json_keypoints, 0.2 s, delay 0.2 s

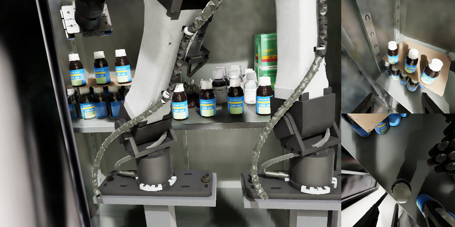R 332 119 134, 37 38 -85, 72 -70 0, 64. L 256 343 269, 76 54 -36, 58 -82 1, 64. Camera -406 1 248, 94 20 -29, 18 -98 -10
{"right": {"points": [287.8, 73.5, 235.6, 302.1, 148.4, 133.8, 362.4, 89.6, 133.9]}, "left": {"points": [164.6, 279.1, 312.1, 280.6, 309.2, 269.6, 232.2, 377.6, 268.7]}}

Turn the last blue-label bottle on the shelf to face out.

{"right": {"points": [222.7, 17.6, 290.6, 247.0, 86.9, 186.6, 297.0, 18.1, 187.2]}, "left": {"points": [164.6, 279.2, 312.5, 280.9, 308.6, 269.8, 232.0, 378.0, 268.9]}}
